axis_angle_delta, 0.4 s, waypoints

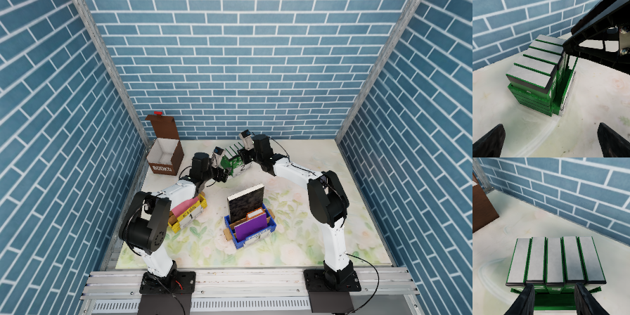R 527 19 172, 72 49 -49, 56 -83 -1, 38. L 449 114 152, 73 -49 -47, -56 -83 0, 91. Camera -130 60 895, 65 -1 -76, -1 -100 1

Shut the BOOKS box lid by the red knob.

right position: -0.1 -0.3 -0.3; rotation: -0.55 0.83 -0.02 1.2; gripper: 3.8
left position: 0.0 0.0 0.0
